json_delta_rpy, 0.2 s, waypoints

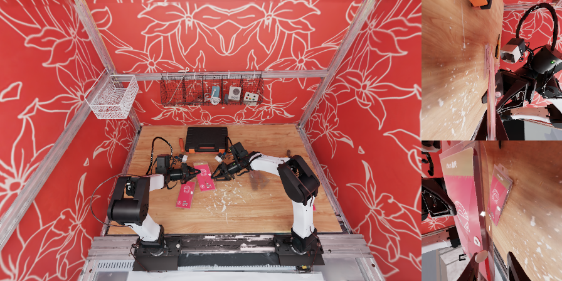R 285 49 98, -24 85 -47, 8 -47 -88, 34. L 307 136 116, 24 -93 -27, 7 -26 96, 8. Camera -131 61 897, 64 1 -77, -1 -100 -2

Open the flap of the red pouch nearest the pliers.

{"right": {"position": {"x": 2.3, "y": -3.1, "z": -12.1}, "rotation": {"roll": 0.8, "pitch": -1.0, "yaw": 0.2}}, "left": {"position": {"x": -0.8, "y": 2.9, "z": -7.6}, "rotation": {"roll": 1.0, "pitch": 1.0, "yaw": 1.0}, "grip": 0.00}}
